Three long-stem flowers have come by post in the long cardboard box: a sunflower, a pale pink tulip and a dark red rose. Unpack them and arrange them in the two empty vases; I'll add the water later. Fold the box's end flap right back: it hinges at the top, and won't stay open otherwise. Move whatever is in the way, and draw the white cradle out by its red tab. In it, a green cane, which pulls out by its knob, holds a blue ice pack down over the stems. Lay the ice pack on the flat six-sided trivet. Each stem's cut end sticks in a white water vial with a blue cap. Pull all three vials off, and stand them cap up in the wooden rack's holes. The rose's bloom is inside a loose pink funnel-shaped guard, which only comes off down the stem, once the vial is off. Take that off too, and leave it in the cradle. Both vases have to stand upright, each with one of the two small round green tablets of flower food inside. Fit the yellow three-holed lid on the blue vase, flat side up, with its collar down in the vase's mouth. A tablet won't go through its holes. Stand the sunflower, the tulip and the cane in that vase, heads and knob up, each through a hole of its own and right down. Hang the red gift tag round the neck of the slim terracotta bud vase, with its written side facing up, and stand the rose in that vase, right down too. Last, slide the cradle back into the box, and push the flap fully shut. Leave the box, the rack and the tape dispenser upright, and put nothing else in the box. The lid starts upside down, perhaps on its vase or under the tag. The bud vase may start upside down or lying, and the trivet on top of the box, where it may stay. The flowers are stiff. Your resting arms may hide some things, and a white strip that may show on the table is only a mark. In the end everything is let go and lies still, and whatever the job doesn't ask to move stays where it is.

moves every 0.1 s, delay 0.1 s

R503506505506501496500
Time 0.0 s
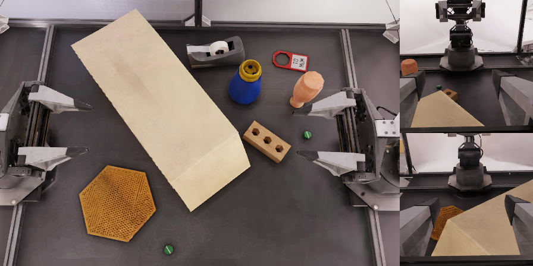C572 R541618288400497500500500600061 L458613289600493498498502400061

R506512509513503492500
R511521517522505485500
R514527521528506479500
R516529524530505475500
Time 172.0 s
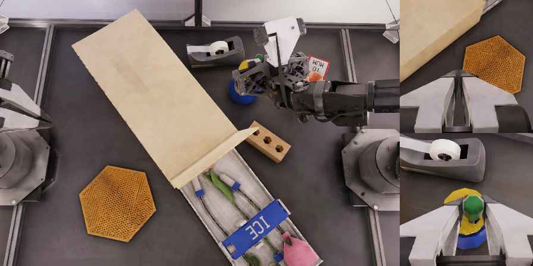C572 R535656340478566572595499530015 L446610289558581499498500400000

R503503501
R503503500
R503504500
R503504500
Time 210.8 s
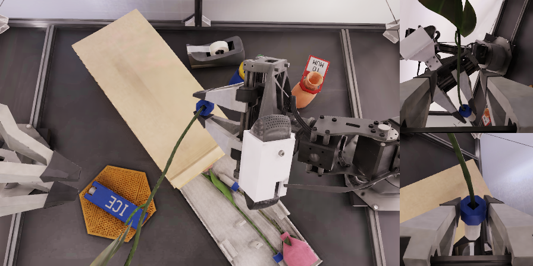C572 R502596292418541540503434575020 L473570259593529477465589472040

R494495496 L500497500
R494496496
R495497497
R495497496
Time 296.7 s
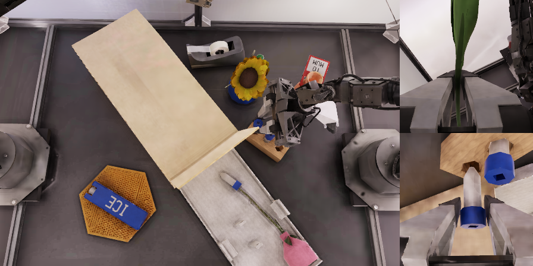C572 R536677309447585497503499400022 L527584341598515486481540410004

R501513501
R501514500
R501508501
R500503501
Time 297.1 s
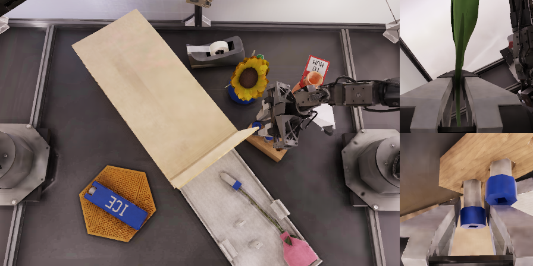C572 R536681309447585497504499400022 L527584341598515486481540410004

hold
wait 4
R500500501500499500514
R500500501500499500509
R500499501500500501506
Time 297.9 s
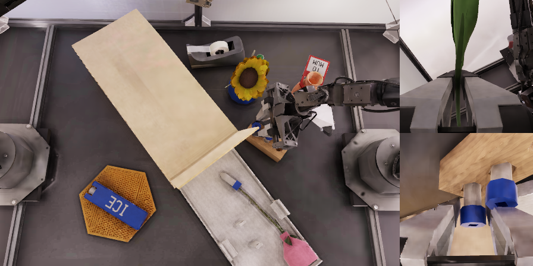C572 R536682309447585497504499400027 L527584341598515486481540410004

hold
hold
hold
hold
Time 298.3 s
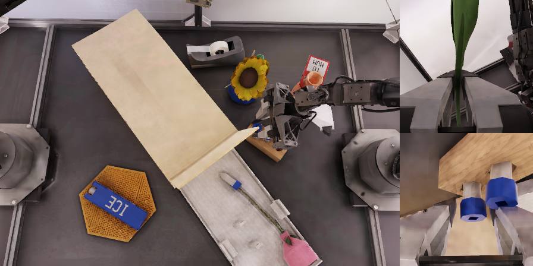C572 R535682309446584497504499400030 L527584341598515486481540410004

hold
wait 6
R508488500 L502511501497499502498
R515476501 L504521502493499504498
R518466508509491501500 L508540505488498507498
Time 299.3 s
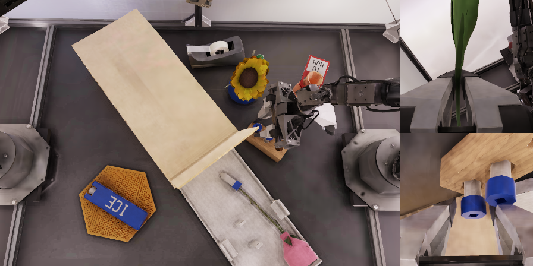C572 R538678309446584497504499400030 L527585341598515486481537409004

R517463513517481501500 L511556507483497510498
R512467517524475501500 L514571508479497513498
R505469519527472502500 L515574508479497513498
R500471521529471501500 L512569506483498511498
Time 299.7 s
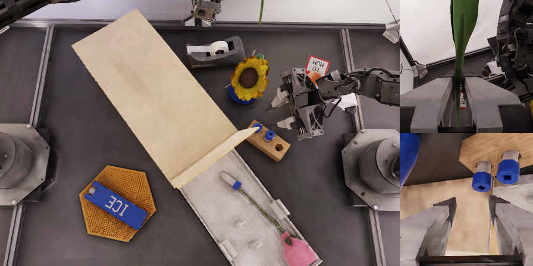C572 R544667313446584503532524408030 L531602344596524486482515403004

R499471522530471500500 L509563504488498508498
R498470523530471499500 L505550501493499505498
R498470523530471498500 L503541500496500503498
R498469523531472497500 L502528498497500502498
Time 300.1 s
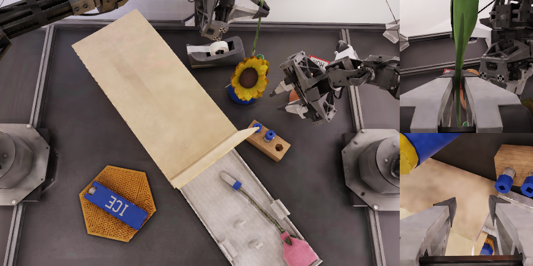C572 R546660319445583511559548435030 L533616345595528485483505402004

R499469523531472496500 L501519498
R498468523531472494500 L501514499
R499468523531473493500 L501512499
R499468523530473491500 L501514499
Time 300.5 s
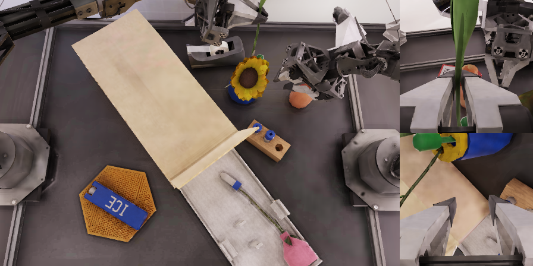C572 R547652326446581521579558481030 L533619345595528485484503401004

R498467523531473491500 L501516499499501503498
R498468523529475490500 L501518499499501504498
R498469522528477490500 L500518498499501504498
R498475518521483493500 L500518499499501503498
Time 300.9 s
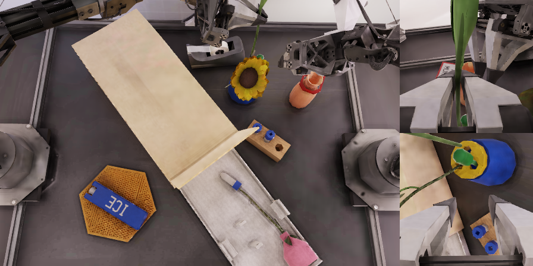C572 R549643333448579532585544528030 L533621345595529485484503401004

R497479513515488495500 L500519498498501503498
R496484509509494498500 L501518498498501503498
R496489506505498500500 L500515499
R495491504503499502500 L500505499500501501498
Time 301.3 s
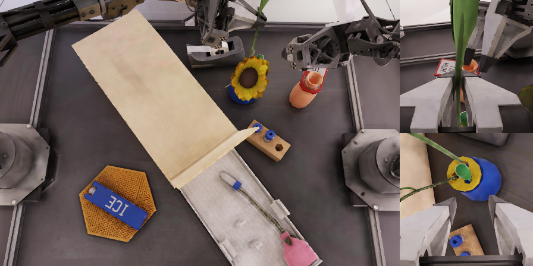C572 R550639336450578537583532546030 L533623345594530485484502401004

R494491503 L500498499501500499498
R494491503
R494491503
R494492503 L500500498
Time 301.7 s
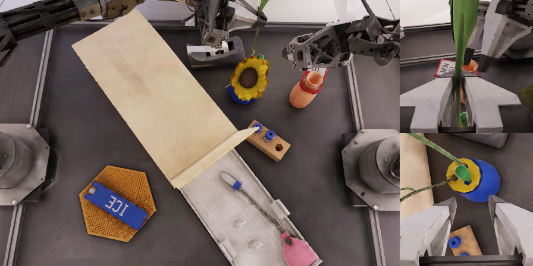C572 R550639336450578537583532546030 L533622345594529485484501401004

R494491503 L500501498
R494491503 L500501498
R495492503 L500501498
R494491503 L500501498
R494492503 L500500498
R494492504
R495493503
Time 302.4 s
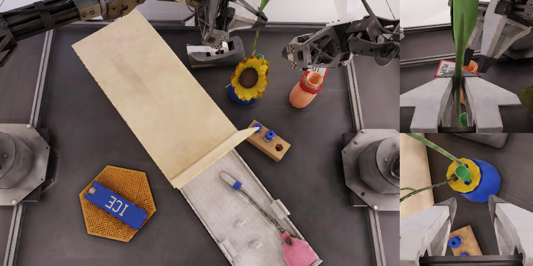C572 R550639336449578537583532546030 L533623345594529485483502401004

R495492503
R495492503
R495492503
R495492503
R495492503
R495492503
R495494503
R496495502
R497497501
R497498501
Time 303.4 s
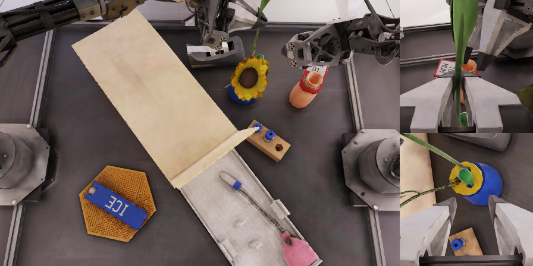C572 R549638337448577538582532547030 L533623345594529485483502401004

R497498501
R497497501
R497497501
R497497501
R497497501
R497498501
R497497501
R497498501
R497498501
R497497501 L499505499
R497497501 L500508498
R498498502 L500507499
R497498501 L500504500
R497498501
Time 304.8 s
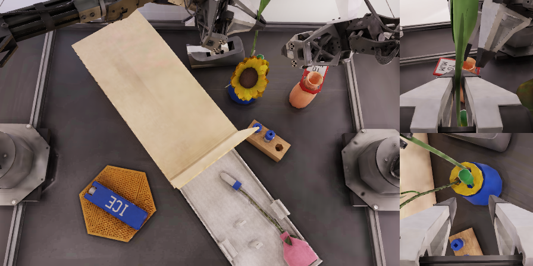C572 R549637337448577538582532547030 L533624345594529485483503401004

R497498501
R497497502
R497498501
R497498501
R497498501
R497498501
R498498501
R497498501
R497498501
R497498501
R498498501
R497498501
R498499501
R498499501
R498499501 L500504501
R498498501 L501506501
R498499501 L500509502
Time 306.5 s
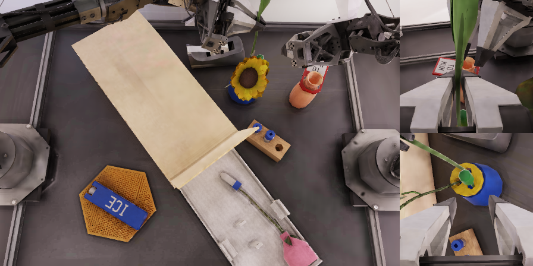C572 R549637337448577538582532547030 L533624344594529485483502401004

R498499501 L500512502
L500513502
L501514501
L501511501
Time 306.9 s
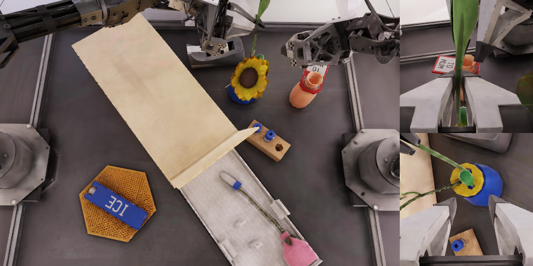C572 R549637337448577538582532547030 L533627344594529485483503401004

L500508500
L500506500
L500505500
L501504501
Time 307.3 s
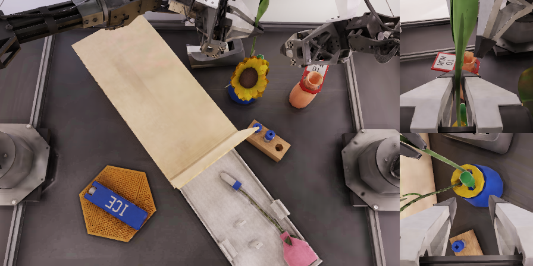C572 R548637337448576538582532547030 L533629344594529485483502401004

L501503500
L501503500
L501503500
L501503500
L501503500
L501503500
L501503500
L501503500
L501503500
L500502500
hold
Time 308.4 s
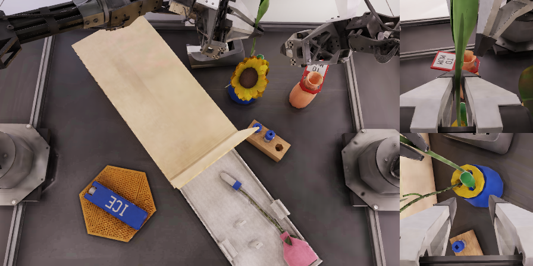C572 R548637337448576538582532547030 L533629344594529485483502401004

hold
L505505504499500503498
L510509507497500505498
L510513508497500506498
L508517506497500505498
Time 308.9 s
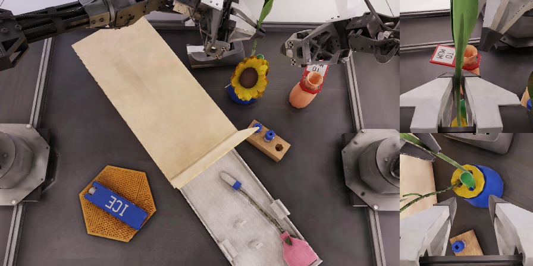C572 R548637337448576538582532547030 L534633346593533484484498401004

L504522504498500505498
L502527502497500505498
L501525501498500504498
L500524501498500503498
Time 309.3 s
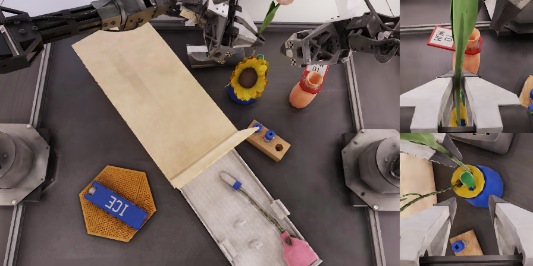C572 R548637337448576538582532547030 L536642347590539483484494401004

L499522500498500502498
L499521499498500502498
L499514499
L499508499
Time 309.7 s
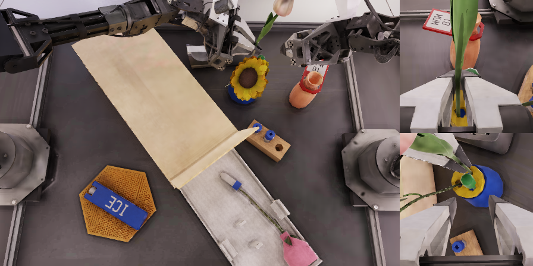C572 R548637337448576538582532547030 L536650346589542482484491402004

L499503499
hold
hold
hold
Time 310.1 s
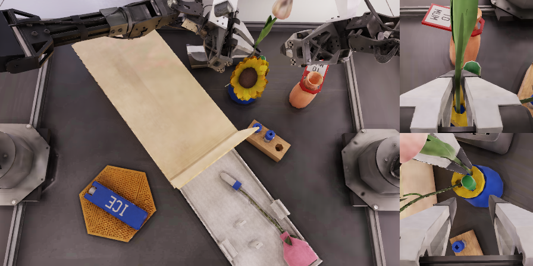C572 R548637337448576538582532547030 L536651346589542482484490402004

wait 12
L500499499500501501529
L500499500500500501529
L500499501500500500520
L501498501
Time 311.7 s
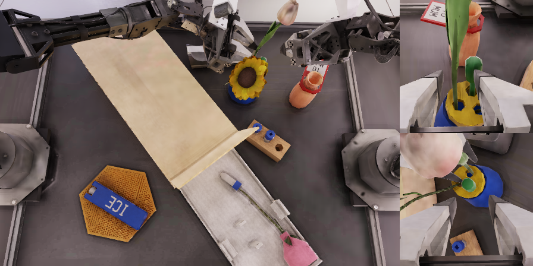C572 R548637337448576538582532547030 L535652346589543481484490402029

L501498501
L501498501
L500498502
L501498501
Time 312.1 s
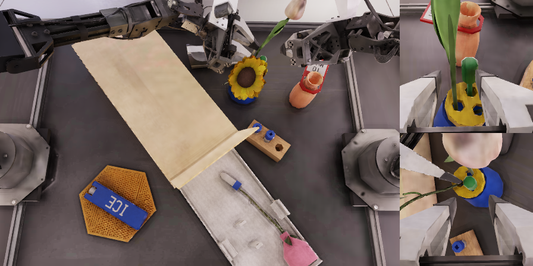C572 R548637337448576538582532547030 L535652346589543481484490402031

L501498501
L501498501
L501498501
L501498501
L501498501
L501498501
L501498501
L500498502
L501498501
L501498501
L501498501
L501498501
L501498501
L500499502
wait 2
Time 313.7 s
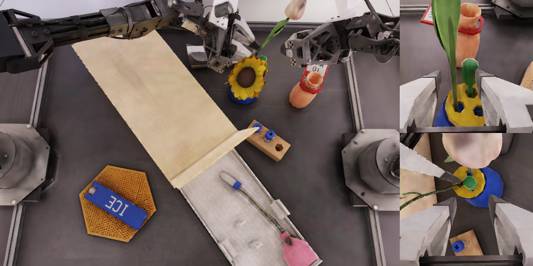C572 R548637337448576538582532547030 L536651346589542481484490402031

hold
R502499494503494498500 L486500503500500500506
R503499489507488496500 L473500506500500500506
R506499481512480493500 L455498510
R508502474515474490500 L445496515
R510502470517470489500 L439494511502500500500
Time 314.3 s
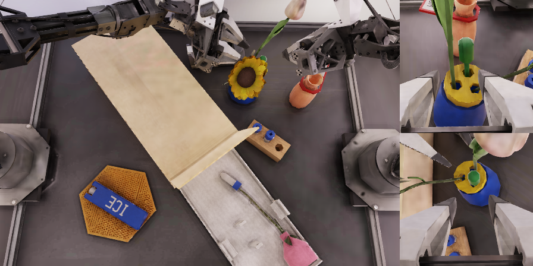C572 R549635334446575538574521564030 L527652347589542480483491402036

R510503469518469489500 L438493504504502499500
R511504470519469490500 L453481479516509496500
R510505470519468490500 L467469457527515493500
R510504471519468491500 L478463441532519492500
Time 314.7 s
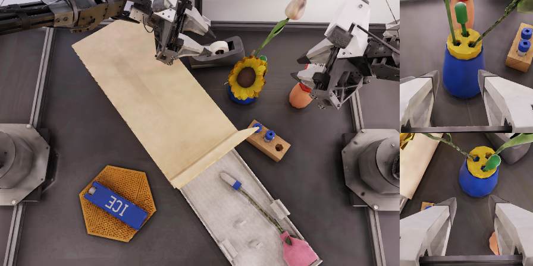C572 R551633324441573534543493590030 L508646347589541481477506403036

R510505471519469492500 L482463435533520492500
R508507471519469492500 L482465436534519493500
R506509471519469491500 L482467439534519493500
R504513472518469490500 L482468440534519493500
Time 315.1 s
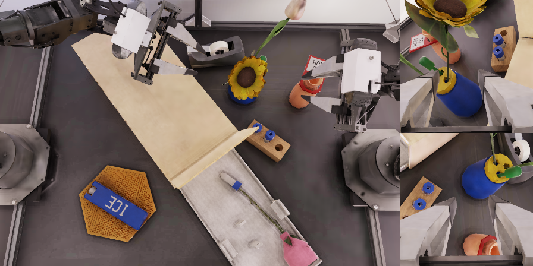C572 R553632314435571528503466594030 L502630325589539477458550424036

R502515473518469489500 L482469441534519493500
R499518475517469487500 L482470441534519494500
R496521475517468486500 L482471441534519494500
R493525477516468484500 L483471442535519494500
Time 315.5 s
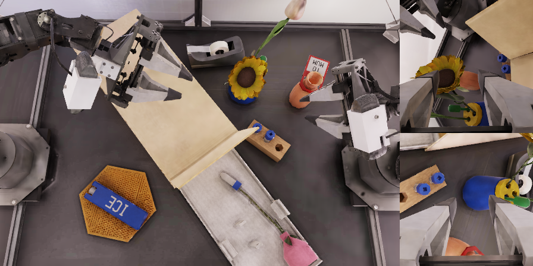C572 R552634305434573519462446575030 L495614303588539473453581466036

R492529477515469483500 L484472444535519494500
R489531478514469482500 L487471447534518493500
R486530479513469481500 L489471451532517493500
R482531480513470481500 L493478464524512495500
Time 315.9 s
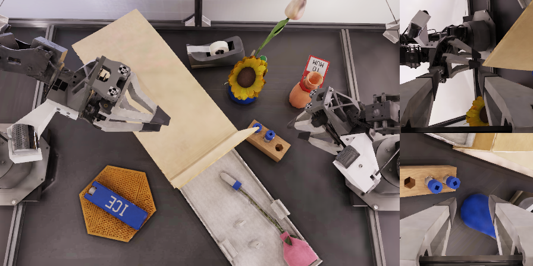C572 R548643296444582510426445539030 L487602282585542469461591514036

R480531481512470481500 L496486475517508497500
R479533481512469481500 L501497489509503500500
R478533481512469482500 L503503497504501501500
R477533480511468483500 L505506501
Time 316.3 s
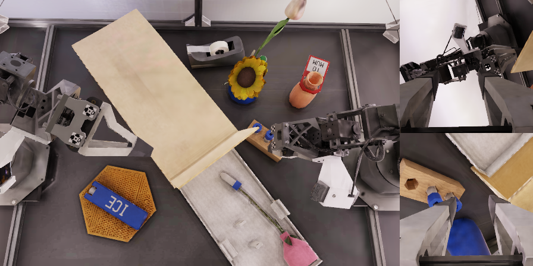C572 R540654290462592506408462497030 L484595273585543468469588536036

R477534480510467483500 L505507502
R477535481509466484500 L506507502
R477535480508466485500 L506507502
R479533481507468486500 L505507502
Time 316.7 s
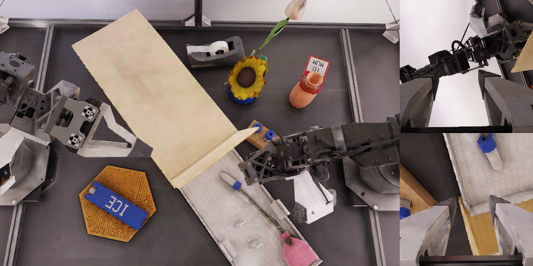C572 R531667283478597505413483453030 L484595273585543468469588537036

R480531482506470488500 L506507502
R486523486505477491500 L506508502
R491516490503484494500 L505507502
R496508495502492496500 L505508502
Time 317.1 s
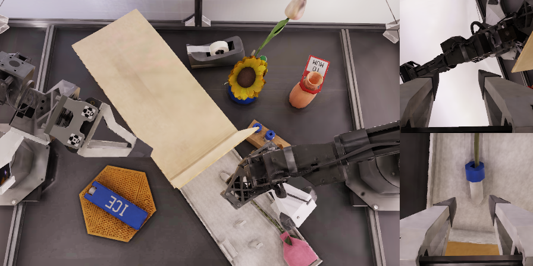C572 R523678276489599507436498424030 L484595273585543468469588537036

R500503498501497498500 L506508502
R502500499 L505507502
R503499500 L505507502
R502499499 L506507502
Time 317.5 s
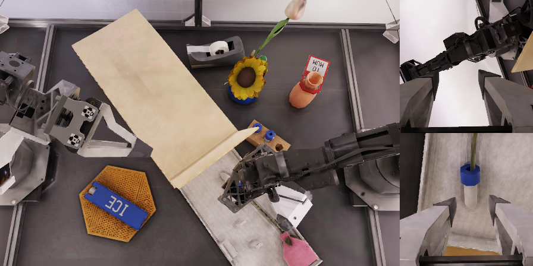C572 R523679276490599507438499422030 L484595273585543468469588537036

R503499500 L505508502
R503499499 L506508502
R503499499 L505507502
R503499500 L505507502
R503499499 L505507502
R503499500 L506508502
R503499499 L506508502
R503499499 L505507502
R502499500 L504506502
R503499499 L504506502
R503499500 L505506502
R503499499 L505507502
R503499499 L504506502
R503511500 L504506502
R503523500500498499500 L505507502
R504528500 L505506502
R507529502 L505506502
R509524502 L504506502
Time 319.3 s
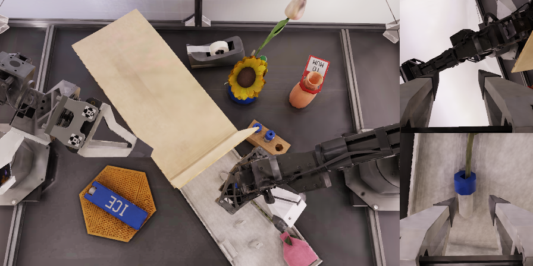C572 R521685275489599507439498421030 L484595273585543468469588537036

R510520502 L504506502
R511516502 L505507502
R511514502500500497500 L505507502
R513514501500501496500 L505506502
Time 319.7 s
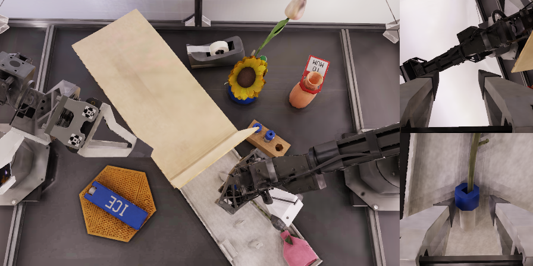C572 R521690276488599507440498420030 L484595273585543468469588537036

R512508501500501496500 L504506502
R511505501500501497500 L505505502
R511503502500501497500 L504505502
R507501501 L503504502
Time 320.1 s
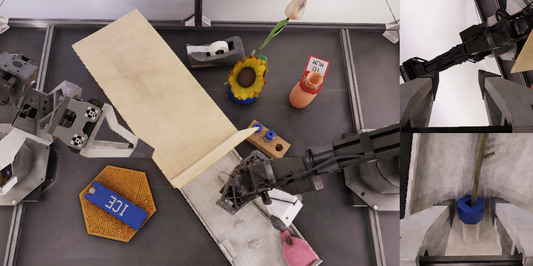C572 R522692276489599507440499420030 L484596273584543468469588537036

R504499501500501499500 L503504502
R504499501 L503504502
R503499501 L503504502
R503499501 L503504502
R504499501 L503504502
R503499501 L503504502
R504499501 L503504502
R504499501 L503504502
R504499501 L503504502
R504499501 L502503502
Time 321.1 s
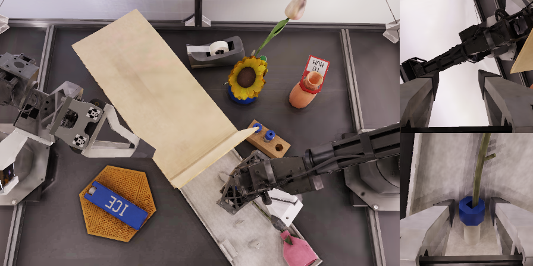C572 R522692276490599507440499420030 L485596273584544468469588537036

R504499501 L502502502
R503499500 L502503502
R503499501 L502502502
R502500500 L502502501
R502499500 L502502502
R502499500 L502502502
R502500500 L502502502
R502499501 L502502502
R502499501 L502502502
R502499500 L501502502
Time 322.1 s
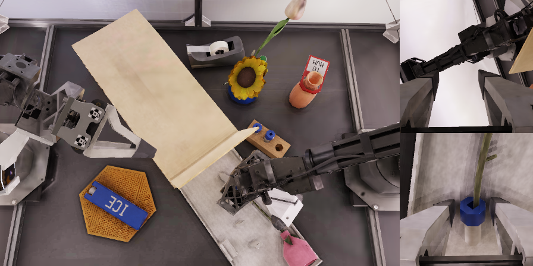C572 R523692276490599507440500420030 L485596273584544468468587537036

R502499500
R502499500
R502499501
R502499500500501500470
R502500500500501500470
R502499500500500500481
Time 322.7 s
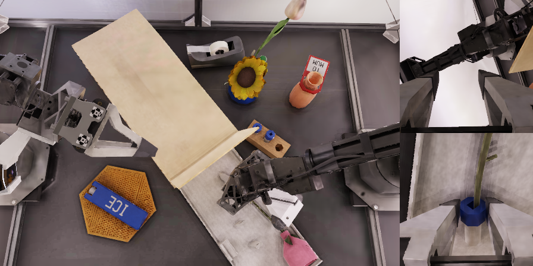C572 R523692276490599507440500420020 L485596273584544468468587536036

R502500501500500500481
R502499501500500500481
R502500501
R502500500
R502500500
R502499500
R502500501
R502499501
R502499501
R502500500
R502500500
R502499501
R502500501
R502500501
R502500500
R499490498
R497482496
R495471496
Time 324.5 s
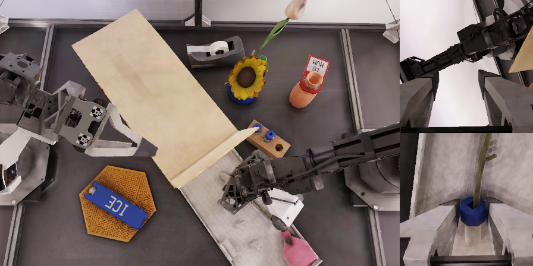C572 R523692276491599507440501420020 L485596273584544469468587536036

R494465496
R495458497
R496454498
R498448497
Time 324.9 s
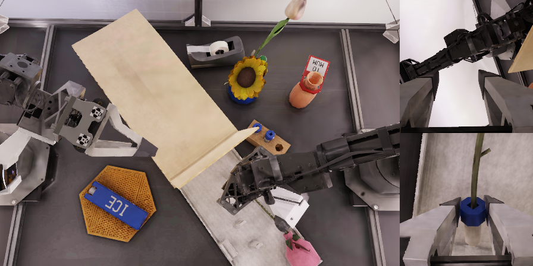C572 R522680275492599507439501421020 L485597273584544469468587536036

R500444496
R512443484
R524444472499500501490
R526446473490509503490
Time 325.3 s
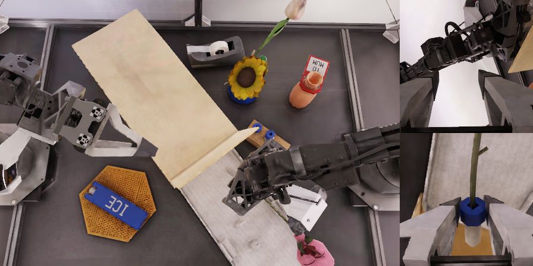C572 R525662273492599507439501421020 L485597273584544469468587536036

R523448482482518504490
R512455499476526505490
R505461509474529505490
R501465514473530505490
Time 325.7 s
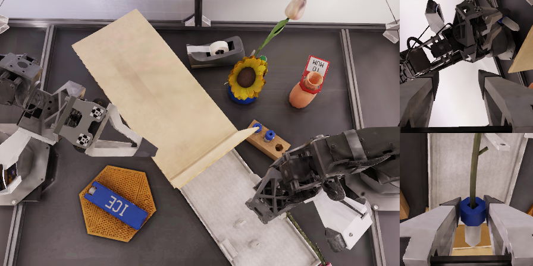C572 R532643268485598486422479441020 L485597273584544469468587536036

R501467514472530505490
R502468512472530505490
R502469512472530504490
R502469512471530504490
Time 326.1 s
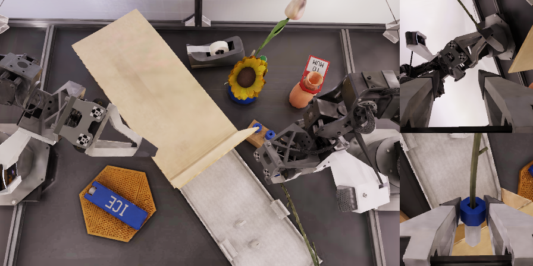C572 R533632273470589466411461476021 L485597273584544469468587536036

R501469513471530505490
R500469514471530505490
R499469513471530505490
R499469513471530504490
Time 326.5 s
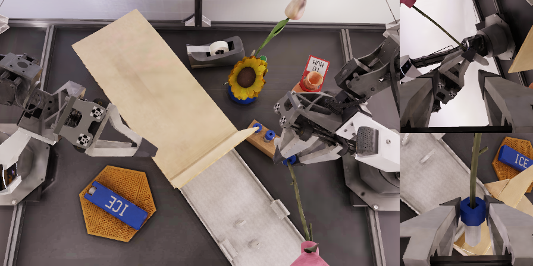C572 R535619279447570453415455529021 L485597273584544469468587536036

R499468514471530504490
R499468515471529505490
R498469516470529505490
R498471516472528505490
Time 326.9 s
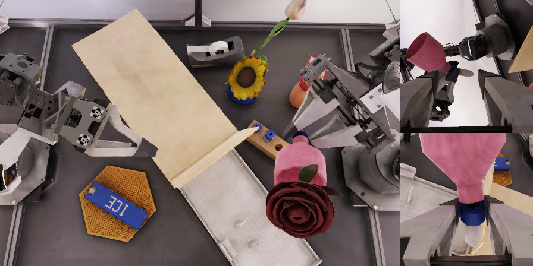C572 R536607284426550455436467569021 L485597273584544469468587536036

R498473515475526505490
R497481512481519503490
R497487510485513502490
R496495507491508501490
